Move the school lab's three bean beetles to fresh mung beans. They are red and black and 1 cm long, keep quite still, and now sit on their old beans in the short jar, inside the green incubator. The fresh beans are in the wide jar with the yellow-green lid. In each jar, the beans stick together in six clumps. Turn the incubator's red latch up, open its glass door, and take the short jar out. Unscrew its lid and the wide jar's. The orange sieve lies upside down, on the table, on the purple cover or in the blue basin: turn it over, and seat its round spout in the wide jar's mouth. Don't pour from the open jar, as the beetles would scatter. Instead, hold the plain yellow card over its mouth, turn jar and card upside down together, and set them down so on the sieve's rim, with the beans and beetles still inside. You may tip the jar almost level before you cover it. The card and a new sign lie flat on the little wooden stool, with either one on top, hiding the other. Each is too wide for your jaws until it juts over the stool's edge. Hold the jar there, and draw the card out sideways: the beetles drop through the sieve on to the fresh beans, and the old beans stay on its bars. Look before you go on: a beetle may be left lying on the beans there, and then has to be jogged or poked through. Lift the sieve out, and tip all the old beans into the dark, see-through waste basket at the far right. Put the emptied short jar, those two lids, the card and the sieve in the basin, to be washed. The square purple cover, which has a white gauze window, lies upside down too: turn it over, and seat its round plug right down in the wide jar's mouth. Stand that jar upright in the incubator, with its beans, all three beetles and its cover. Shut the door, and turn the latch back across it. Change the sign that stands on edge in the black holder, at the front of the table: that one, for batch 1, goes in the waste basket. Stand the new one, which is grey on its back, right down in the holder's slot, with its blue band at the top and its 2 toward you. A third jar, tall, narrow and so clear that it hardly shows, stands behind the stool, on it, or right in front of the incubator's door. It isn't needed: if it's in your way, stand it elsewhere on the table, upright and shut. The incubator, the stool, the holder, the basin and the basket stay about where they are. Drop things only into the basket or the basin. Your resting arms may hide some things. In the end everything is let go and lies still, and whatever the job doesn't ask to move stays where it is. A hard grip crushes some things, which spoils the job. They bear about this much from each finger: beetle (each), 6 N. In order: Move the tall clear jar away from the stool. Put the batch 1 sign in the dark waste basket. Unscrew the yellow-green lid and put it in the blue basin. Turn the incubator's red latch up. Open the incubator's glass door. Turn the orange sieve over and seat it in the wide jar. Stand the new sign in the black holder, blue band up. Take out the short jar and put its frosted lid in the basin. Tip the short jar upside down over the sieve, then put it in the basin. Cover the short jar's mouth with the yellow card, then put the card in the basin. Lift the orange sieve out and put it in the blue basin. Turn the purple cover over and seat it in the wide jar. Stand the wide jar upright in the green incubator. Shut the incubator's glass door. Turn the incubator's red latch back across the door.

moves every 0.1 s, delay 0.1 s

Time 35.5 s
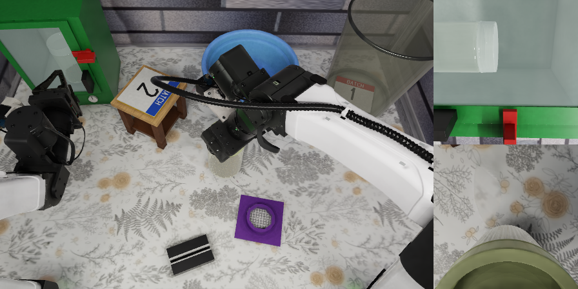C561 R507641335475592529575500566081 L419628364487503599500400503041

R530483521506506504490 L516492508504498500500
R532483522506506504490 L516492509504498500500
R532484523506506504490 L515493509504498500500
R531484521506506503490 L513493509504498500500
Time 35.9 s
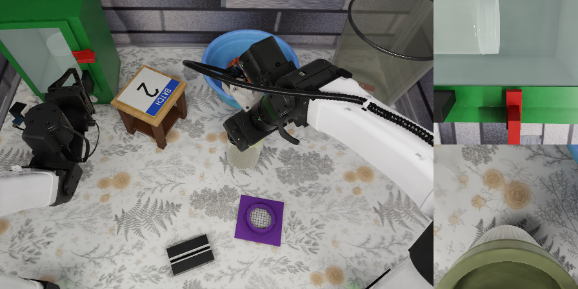C561 R519642341477592531581500559081 L426629366487503599500400503041

R531487522506506503490 L510494514503499500500
R528489521506505503490 L505494517502500500500
R521489517505504503490 L502494516
R513493514505502502490 L499496518
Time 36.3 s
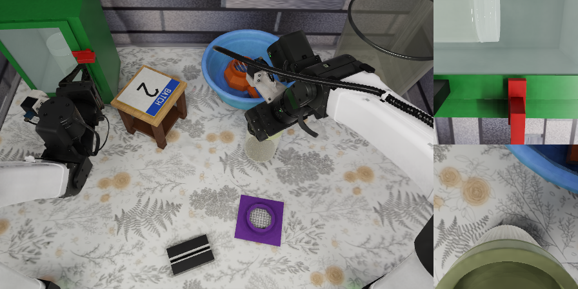C561 R530644347480592533586500551081 L429629370488502599500400502041

R505497511505501502490 L498499519500501500500
R502499508504500502490 L498499518
R501501507504500502490 L496498515
R500500508504500502490 L497498513
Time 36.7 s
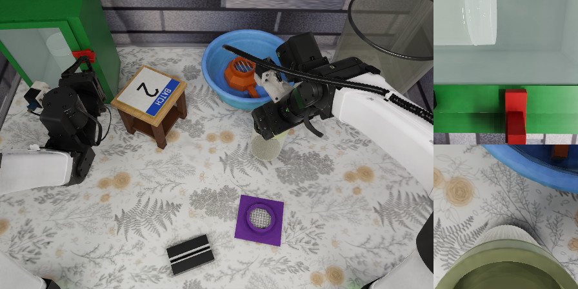C561 R533646348481592534587500549081 L429629375487502599500400501041

R499501507504499502490 L498499512
R499499507503499502490 L499499510
R499498505 L500499507
R499498504502499501490 L500497505501500500500
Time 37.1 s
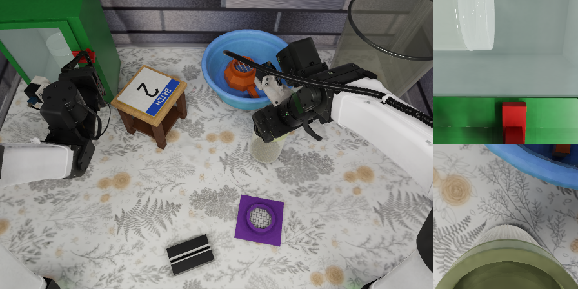C561 R533649348480592534587500549081 L429629378487502599500400502041

R499500502500500500490 L500496505
R499501500 L500496504
L500495504
L500496503
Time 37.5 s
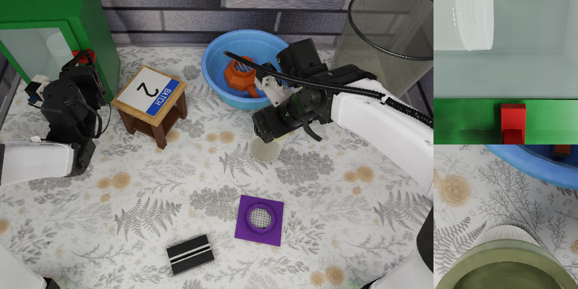C561 R533649348480592534587500549081 L429628379488501599500400501041

L500496503
L500498502
L500498502
L500498502
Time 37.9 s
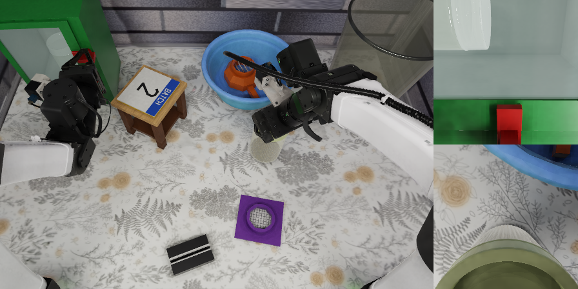C561 R533649348480592534587500549081 L429628379488501599500400501041

hold
hold
hold
hold
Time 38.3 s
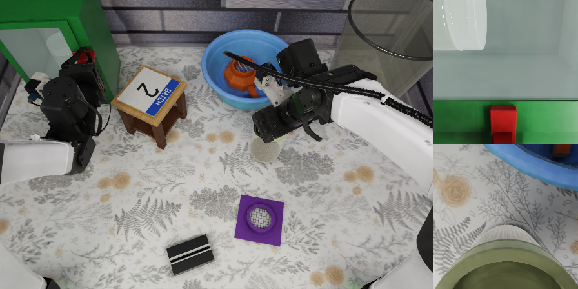C561 R533649348480592534587500549081 L429627380488500599500400500041

hold
hold
hold
L500500500501500500460
L500500500501500500460
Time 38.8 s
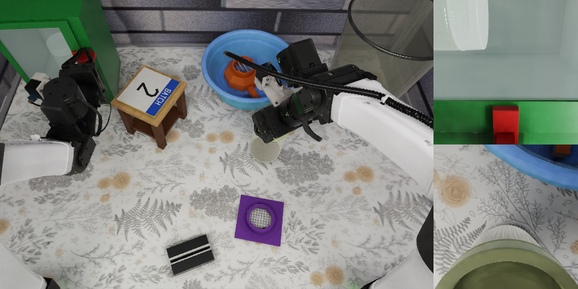C561 R533649348480592534587500549081 L429627380488501599500400501031

L500500500501500500481
L499500499501500500492
L499500499501500500491
L500500499501500500491
L500500499
L499500499
L499499499500499509491
L499500499498499519491
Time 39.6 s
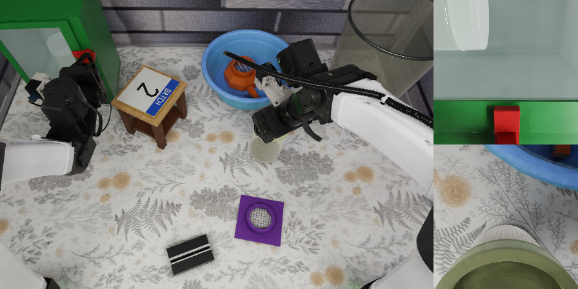C561 R533649348480592534587500549081 L429628380487501599500400501010

L499500499496499538491
L500500499493499554491
L500500499491499567491
L500500499490499575491
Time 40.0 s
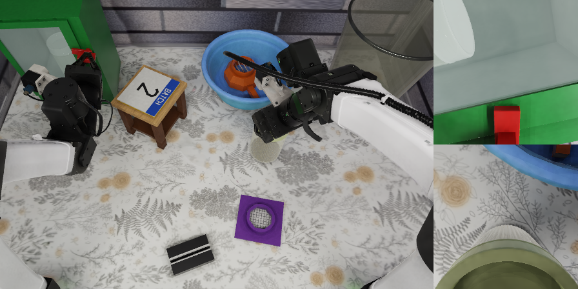C561 R533649348480592534587500549081 L429627380487500599533406504010

L500500499489498579491
L500499499489498581491
L500499499490499574491
L500499499491499566491
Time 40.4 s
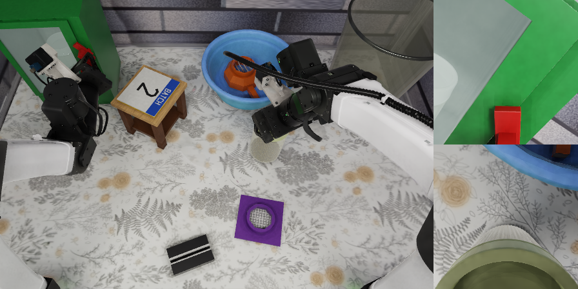C561 R533649348480592534587500549081 L429628380487500599586451511010

L500499499493499550491
L500499499495499537491
L500498499497500523491
L500499499498500514491
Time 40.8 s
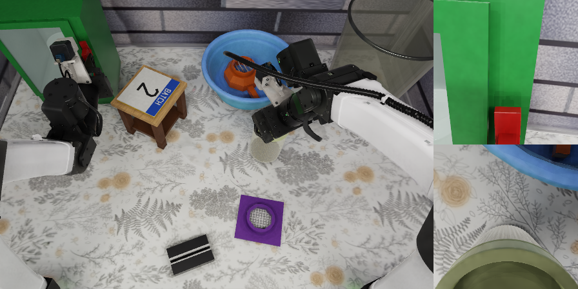C561 R533649348480592534587500549081 L429628380488500599599497512010

L500498499499500508491
L500498499499500507491
L500498499499500507491
L500499499499500507491
L500498499499500506491
L500499499499500506491
L500499499499499506529
L500498499500499506529
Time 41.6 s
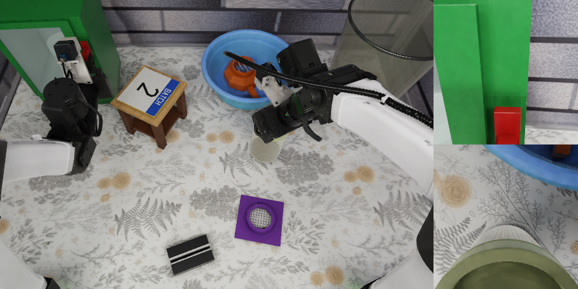C561 R533649348480592534587500549081 L429628380488500599599502512013

L500495494501499503523
L500490490504499497500
L500492480504499494500
L501493470505499492500
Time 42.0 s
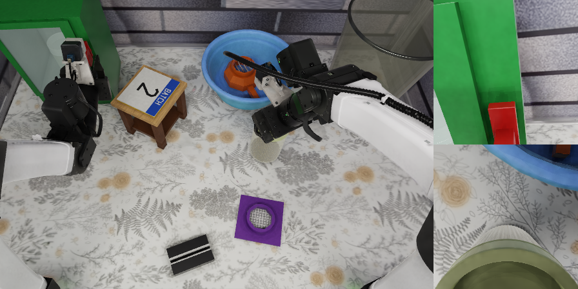C561 R533649348480592534587500549081 L429629379487501599598512513038

L500505471503500490500
L498516477502501488500
L496517485502501488500
L494524491500501487500
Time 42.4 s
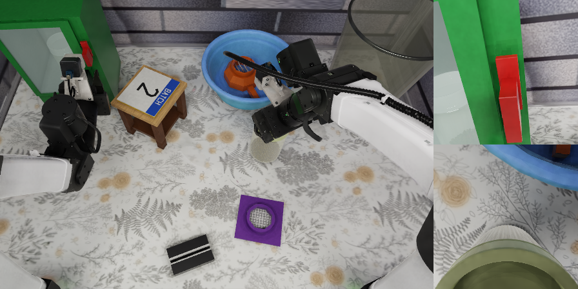C561 R533649348480592534587500549081 L429633372487504599598512513038

L492530495499501487500
L491532497498501487500
L492529503499501488500
L495519510501501488500
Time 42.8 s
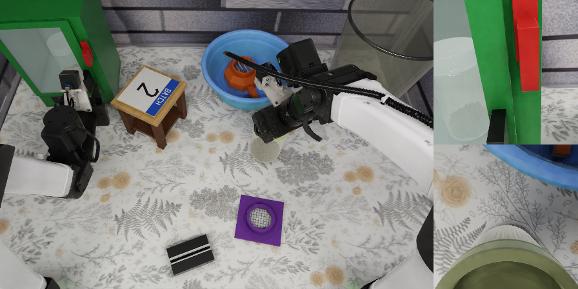C561 R533649348480592534587500549081 L426642370486509599599509513038

L497511511502501489500
L498504514503501490500
L499499514504501490500
L499501513503501491500
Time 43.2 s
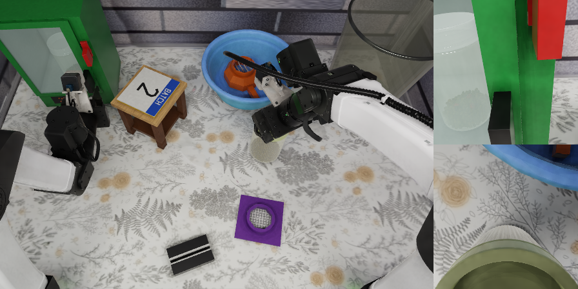C561 R533649348480592534587500549081 L424647374487512598599508513038

L499504511501500491500
L499506509500500491500
L500506507500500491500
L499505507501500492500
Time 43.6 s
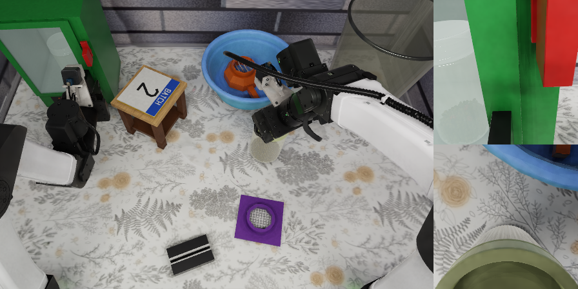C561 R533649348480592534587500549081 L424646377487511599599508513038

L498503507502500492500
L498502506502500492500
L499502504502500492500
L500503502501500492500
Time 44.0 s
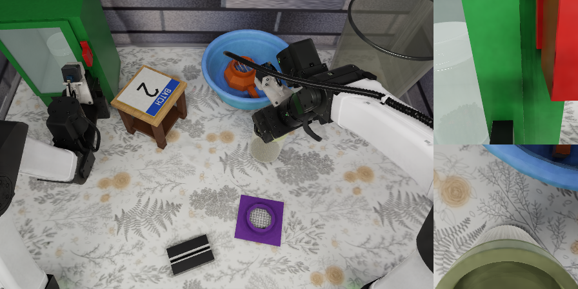C561 R533649348480592534587500549081 L423647379486510599599507513038

L501504501501500492500
L500504501501500492500
L500504501501500492500
L501503501501500492500
L500500501502500494500
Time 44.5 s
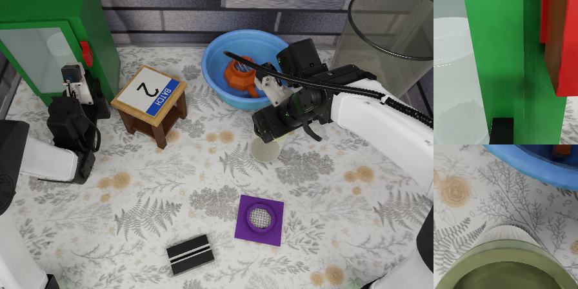C561 R533649348480592534587500549081 L424648379487511598599505513038

L500497501502500496500
L500497501502500497500
L500497501
L500497500
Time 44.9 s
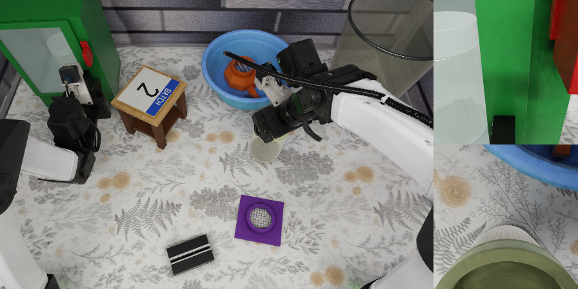C561 R533649348480592534587500549081 L424648379487511599599500513038

hold
hold
hold
L500501500499500501462
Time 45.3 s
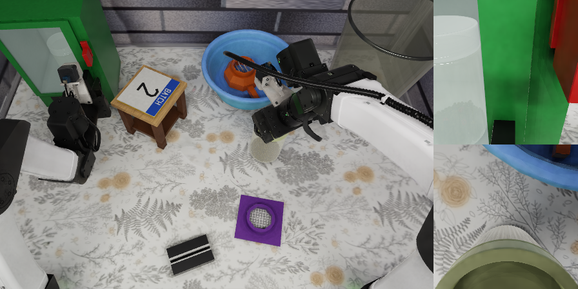C561 R533649348480592534587500549081 L424647379487510599599499513038

L500501500499500501462
L500501500499500501482
L501501500500500500489
L501501500500500500489
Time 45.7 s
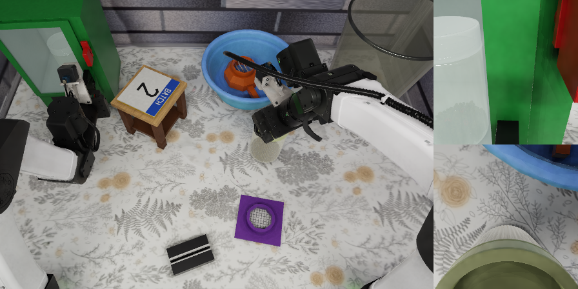C561 R533649348480592534587500549081 L423647379487510599599500513012

L501501499500500500489
L501501500
L502500500
L503496496501503500490
L504492493502505501490
L506491488503510501490
L508490482503514502490
L508491475502519502490
L508492470502522502490
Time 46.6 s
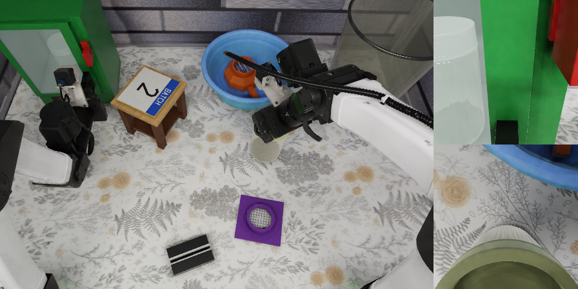C561 R533649348480592534587500549081 L423647377496509600600500504012

L507493467502525503490
L507494466501526503490
L505496465501527503490
L504497464500527503490
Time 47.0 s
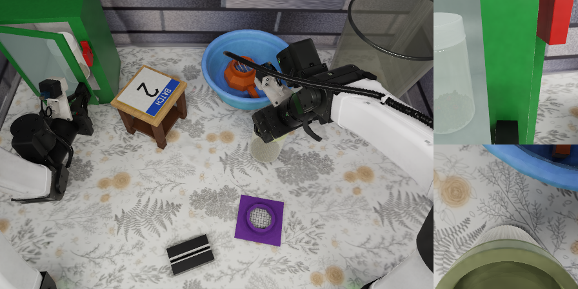C561 R533649348480592534587500549081 L422647369517509598598500483012

L502499464499527502490
L501501466499525502490
L504501473498520502490
L503499477499516502490
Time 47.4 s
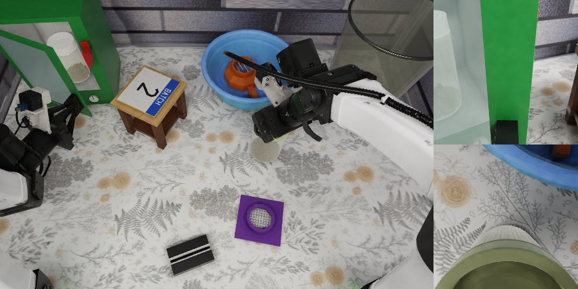C561 R533649348480592534587500549081 L418647360539509592592500461012

L501498481499514502490
L500498483500513502490
L500497485500511502490
L502497488500508502490
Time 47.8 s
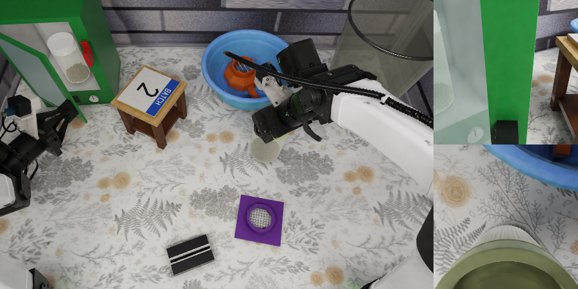C561 R533649348480592534587500549081 L416647356548509587587500451012

L501498490500506501490
L499499492499504501490
L497500492499503501490
L496501493
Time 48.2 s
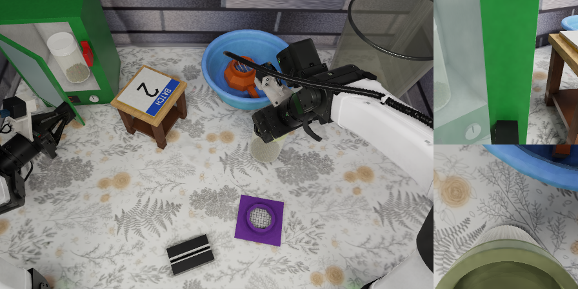C561 R533649348480592534587500549081 L415647355552509585585500448012

L497501494
L498501495
L498501496
L499501496
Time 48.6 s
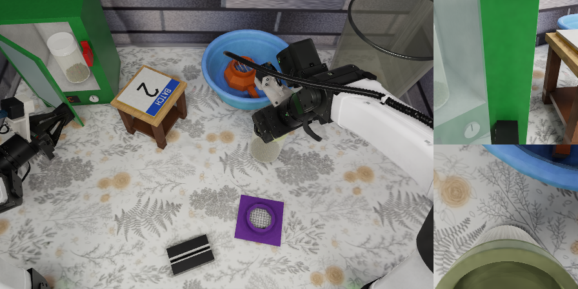C561 R533649348480592534587500549081 L415647355554510584584500446012

L499501496
L499501496
L499501496
L498501496
L499501496499500500521
L499501496499500500521
L498503491498500500518
L501504486497501499500
L497501481497497499500
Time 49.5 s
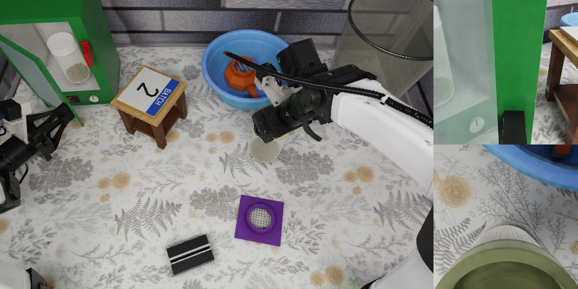C561 R533649348480592534587500549081 L413648353552510584585500447031

L491496479497492499500
L498490480497485499500
L506486484496480500500
L515484487496475500500
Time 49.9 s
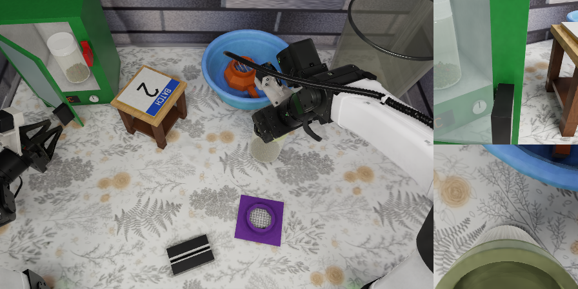C561 R533649348480592534587500549081 L411647346545513589589499455031

L519484491495473499500
L517487495494470498500
L513491499492467498500
L511495508489465497500
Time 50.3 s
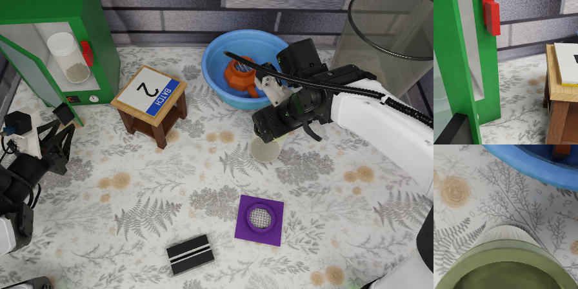C561 R533649348480592534587500549081 L423638342528512595596503471031

L509499516486463498500
L497503516487468498500
L493499523490472499500
L493501527491475499500
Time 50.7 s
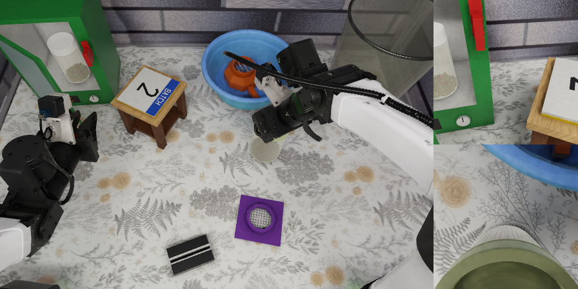C561 R533649348480592534587500549081 L433634346507520598600501492031

L502500528493481499500
L501493532498487498500
L491490536501490497500
L480495527501495498500
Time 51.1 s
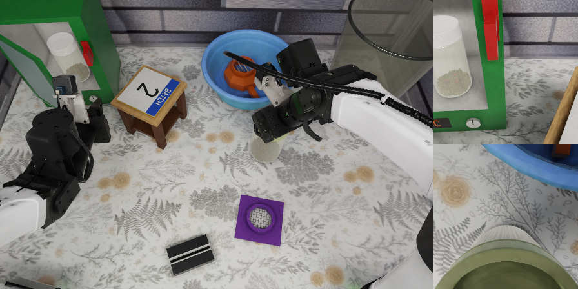C561 R533649348480592534587500549081 L434634355493527596600502506031

L473499515501499499500
L468498500
L468496493502502499500
L476495490503502500500
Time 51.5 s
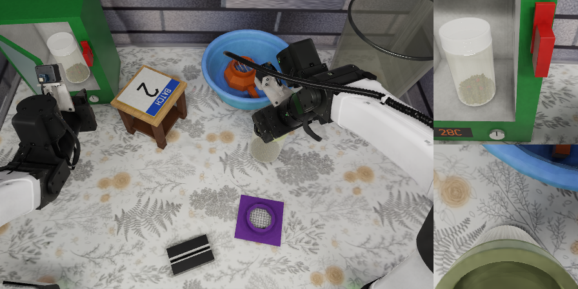C561 R533649348480592534587500549081 L425635360491528595600500509031

L465497485502495500500
L454499482501488501500
L449501481500484501500
L442500480500480501500
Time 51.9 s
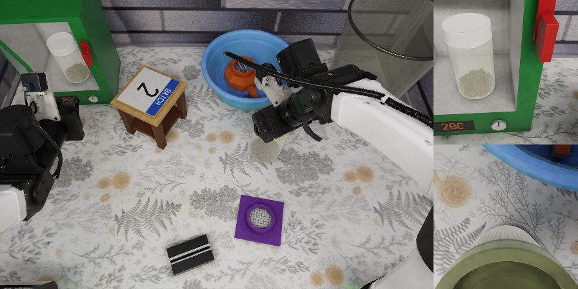C561 R533649348480592534587500549081 L419635355496528596600499504031

L443499480500478501500
L458498483500483501500
L463497485501485500500
L462497487501486500500
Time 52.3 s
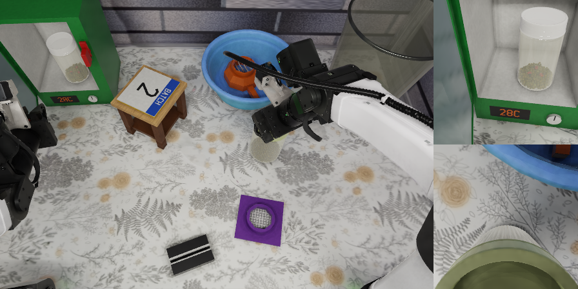C561 R533649348480592534587500549081 L403635349479528593598501522031

L460495492502486500500
L463491498503488500500
L478491503503492500500
L489490507504496500500
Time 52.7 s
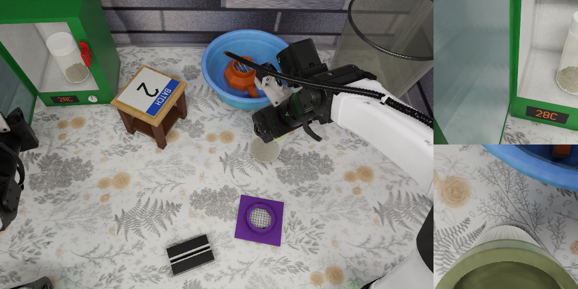C561 R533649348480592534587500549081 L392635346468529590594501534031

L511489511504502500500
L527488514505507500500
L529488514505508500500
L535488512505510500500
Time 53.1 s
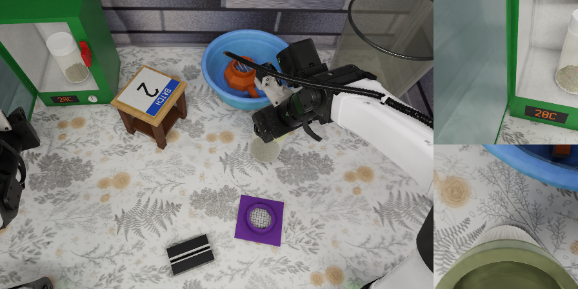C561 R533649348480592534587500549081 L395636348470529591595501531031

L538488509506511499500
L542488508506513499500
L547486506507515498500
L548486503507516497500
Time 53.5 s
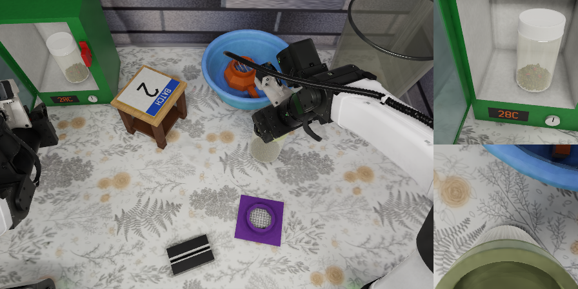C561 R533649348480592534587500549081 L406635350482528594598500519031

L548485502507517497500
L549487502507518496500
L550489502506518496500
L549491502506517496500
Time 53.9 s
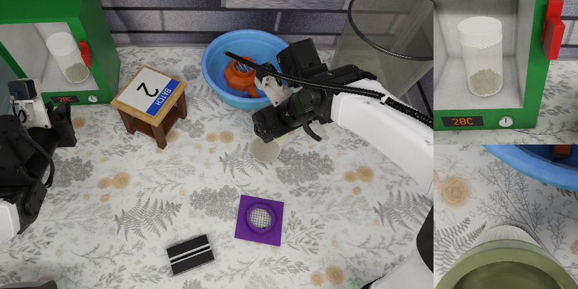C561 R533649348480592534587500549081 L418633351497525597600499504031

L550492500505517497500
L549494498504517498500
L547497496503516498500
L547500491501515499500
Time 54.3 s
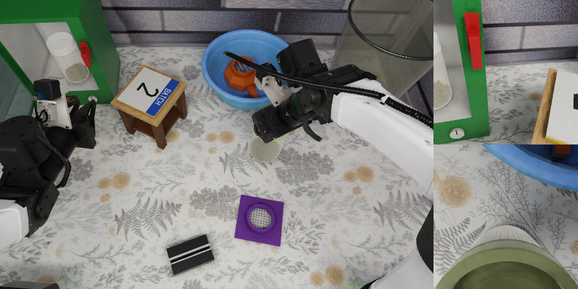C561 R533649348480592534587500549081 L435631351517521596599497484031

L546502486500515500500
L547503483500515501500
L532501487500510501500
L532500486500510501500
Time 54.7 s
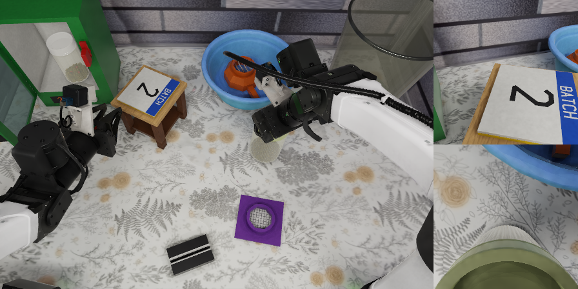C561 R533649349480592534587500549081 L449632347531522592595498468031

L535499484500510502500
L543500480500512502500
L546499480501513502500
L542499483501512502500
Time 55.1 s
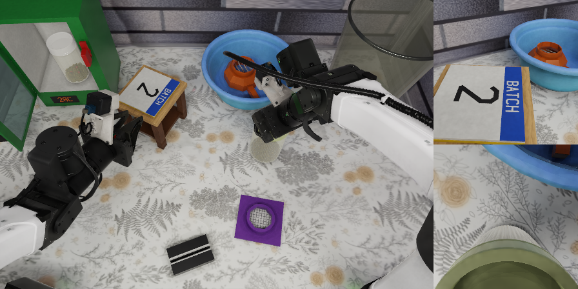C561 R533649349480592534587500549081 L461632342544523587589499455031

L541498485502512501500
L531498490502509501500
L533500494502511500500
L538500496504514498500
